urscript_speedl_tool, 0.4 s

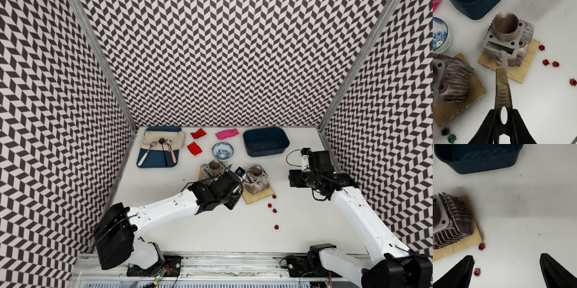R 340 726 411, 0 83 56, 100 -1 1, 74. L 63 748 354, 43 77 47, 74 0 -67, 23. Camera 899, -1 78 63, 100 1 0

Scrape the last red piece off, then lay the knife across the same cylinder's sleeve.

speedl(in_tool([-0.148, -0.085, 0.035, 0.12, -0.31, -0.26]), a=5) # right
rq_move(46) # right
speedl(in_tool([0.142, 0.008, 0.081, 0.00, 0.21, 0.00]), a=5) # left
rq_move(233) # left
